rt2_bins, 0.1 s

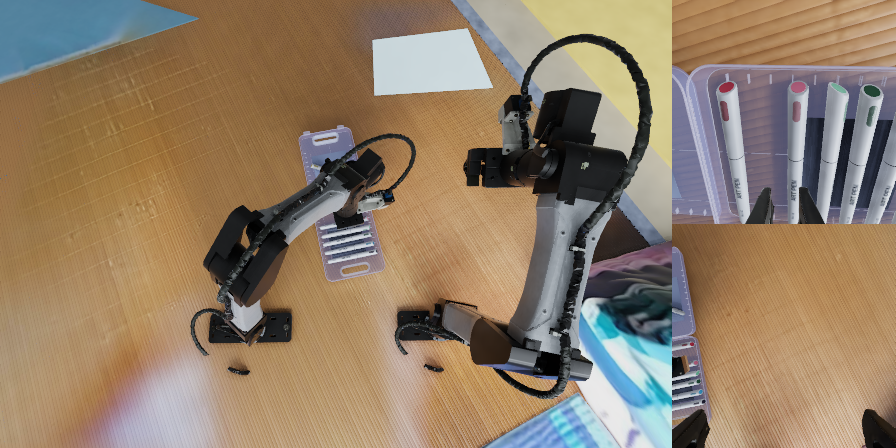R 279 -277 300, 47 -1 -88, 0 -100 1, 93. L 272 -9 50, 7 -5 -100, -98 -21 -5, 18. Camera -14 19 878, 30 0 -95, -1 -100 0

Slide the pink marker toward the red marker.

0 128 128 128 128 128 128 0 128 128 128 128 128 128 211
